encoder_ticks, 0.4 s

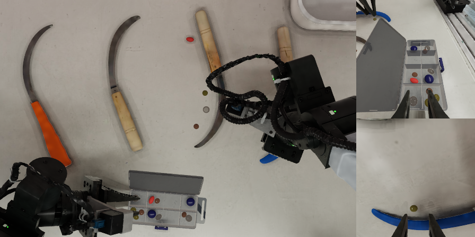R joints 18 104 64 -49 2 -50, 299 -214 29, 1 -2 -100, 93 -38 2, 26. L joints -30 92 15 27 52 46, 156 63 33, -6 -88 -47, -100 8 -3, 24. Camera 277 0 676, 7 -3 -100, 0 -100 4
2253,3229,2774,1491,2066,1484,26,1710,3092,2221,2350,2643,2570,24

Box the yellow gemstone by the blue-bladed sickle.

2249,3247,2755,1515,2049,1480,25,1707,3088,2220,2340,2635,2567,24
